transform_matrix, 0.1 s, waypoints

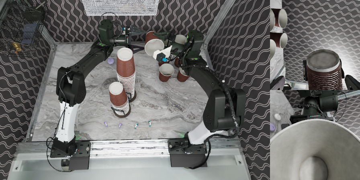R 456 -133 307, 51 86 -9, 26 -5 97, 75. L 493 -79 280, 3 -100 -5, 18 -4 98, 89. Camera -46 -25 830, 43 -1 -90, -2 -100 0
right matrix: -0.824 0.257 0.505 0.456 0.511 -0.050 0.858 -0.133 0.246 0.965 -0.090 0.307; gripper: 0.075
left matrix: 0.983 0.183 0.029 0.493 0.037 -0.041 -0.998 -0.079 -0.181 0.982 -0.047 0.280; gripper: 0.089

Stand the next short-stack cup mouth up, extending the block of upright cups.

right matrix: -0.592 0.349 0.726 0.437 0.638 -0.347 0.687 -0.207 0.492 0.871 -0.017 0.297; gripper: 0.072
left matrix: 0.974 -0.220 0.055 0.492 0.048 -0.035 -0.998 -0.052 0.222 0.975 -0.024 0.301; gripper: 0.090
